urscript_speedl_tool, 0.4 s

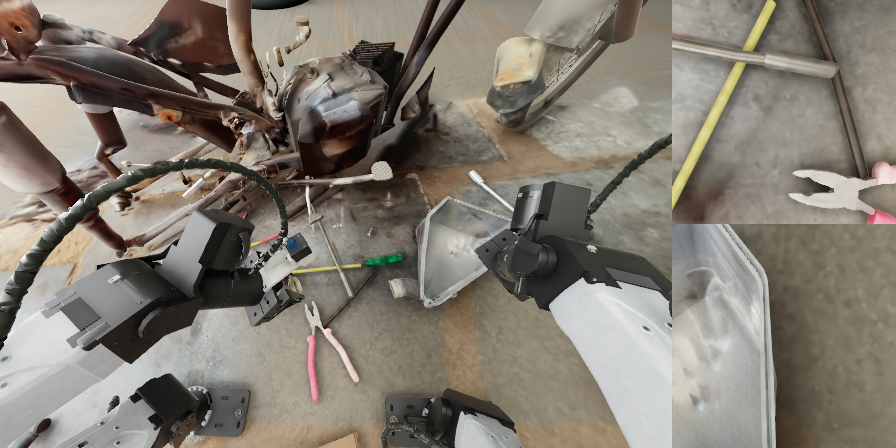R 317 426 163, 43 84 33, 51 7 -86, 34. L -91 429 121, 52 82 23, 51 -8 -86, 49. Camera 560, -2 86 52, 100 2 0

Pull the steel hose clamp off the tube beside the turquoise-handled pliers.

speedl(in_tool([0.048, 0.020, -0.053, 0.00, 0.01, 0.00]), a=5) # right
rq_move(158) # right
speedl(in_tool([-0.082, -0.062, -0.069, 0.12, -0.38, -0.22]), a=5) # left
rq_move(135) # left
